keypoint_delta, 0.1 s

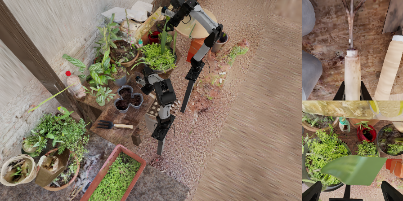R 132 1047 1152, -42 88 21, 47 2 88, 95. L -32 1322 773, -18 98 12, 65 3 76, 22. Camera 1361, 0 88 47, 100 0 0

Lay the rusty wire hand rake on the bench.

R500500500 L491524513481495498509497532
